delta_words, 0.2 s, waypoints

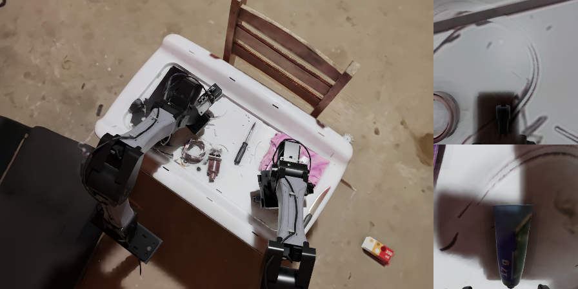R 137 1187 209, -19 98 -2, 7 0 -100, 47. L -48 1189 454, 35 89 30, 65 0 -76, 32. Camera 1228, 0 96 29, 100 0 0

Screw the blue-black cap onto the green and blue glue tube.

R right 4 down 22 near 4 tipaway 0 close 1 L right 8 down 22 away 6 tipaway 0 close 1
